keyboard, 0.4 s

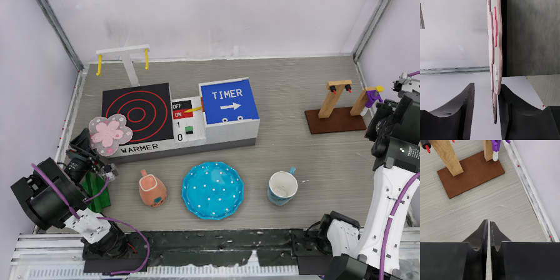R 417 676 441, 32 52 79, 93 -1 -37, 0. L -405 804 497, 40 5 91, -4 100 -4, 27. Camera 938, -3 86 51, 100 3 0

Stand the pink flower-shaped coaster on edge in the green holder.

-
